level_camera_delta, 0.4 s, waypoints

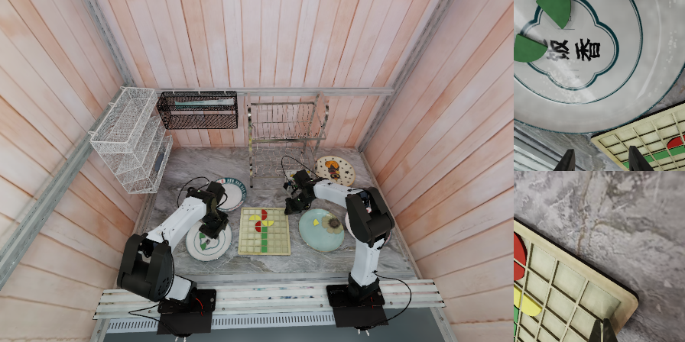R 146 872 447, -45 89 -3, 83 44 34, 2. L -139 805 322, 16 99 -6, 52 -3 86, 39. Camera 892, 1 78 62, 100 -1 0

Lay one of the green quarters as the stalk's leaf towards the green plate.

R515523492496501489499 L418523514496438504501
